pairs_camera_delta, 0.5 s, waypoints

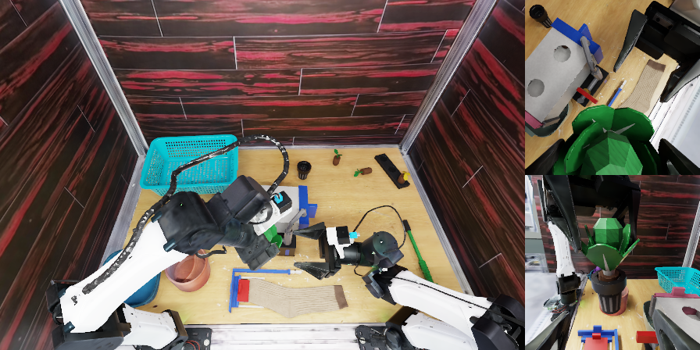R 89 178 666, -99 -11 -7, 5 -79 61, 75. L 1 141 616, 45 29 84, 52 68 -51, 85. Camera 882, -1 -63 -78

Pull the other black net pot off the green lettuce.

R: position x=-8 y=+15 z=-9 rotation rx=-0.4 ry=-3.3 rz=-4.3 grip=+1 | L: position x=+6 y=+5 z=-19 rotation rx=+2.0 ry=+6.4 rz=+3.1 grip=-41
